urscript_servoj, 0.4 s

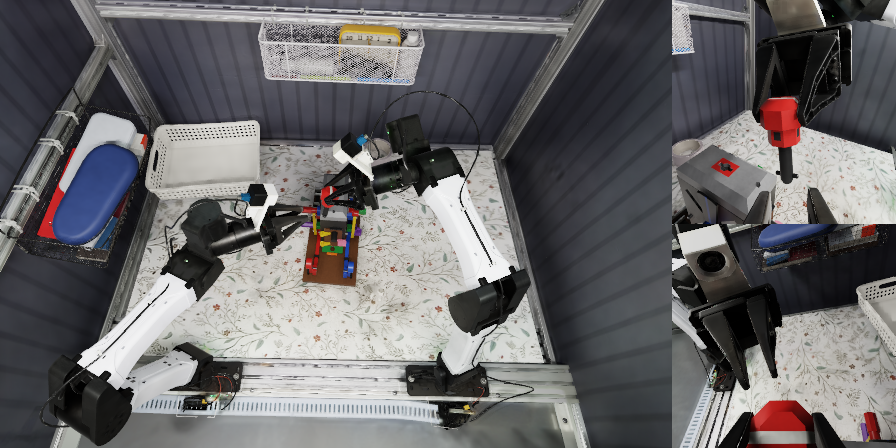R joints 22 105 116 -65 -65 -37, 314 -9 361, -13 94 -33, 97 5 -25, 35. L joints -25 64 49 9 41 0, 277 57 334, 41 -91 -4, -91 -41 9, 23. Camera -100 -15 981, 48 -1 -88, 2 -100 2
servoj([0.3887, 1.8338, 2.0253, -1.1375, -1.1401, -0.6449]) # right
rq_move(157) # right
servoj([-0.4358, 1.1105, 0.8604, 0.1584, 0.7117, -0.0049]) # left
rq_move(190) # left

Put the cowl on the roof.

rq_move(255) # right
servoj([-0.4240, 1.1045, 0.8615, 0.1301, 0.7274, 0.0107]) # left
